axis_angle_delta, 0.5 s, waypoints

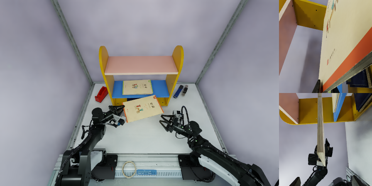R 206 -88 225, 53 85 -2, -3 -1 -100, 69. L 293 173 229, 62 -78 -6, -20 -8 -98, 13. Camera -126 65 894, 64 -1 -77, 0 -100 1

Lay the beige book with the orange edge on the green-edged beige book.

right position: 3.0 2.5 1.1; rotation: -0.09 -0.99 0.10 1.0; gripper: 5.9
left position: 0.0 0.0 0.0; rotation: -0.03 0.11 0.99 0.1; gripper: 0.0
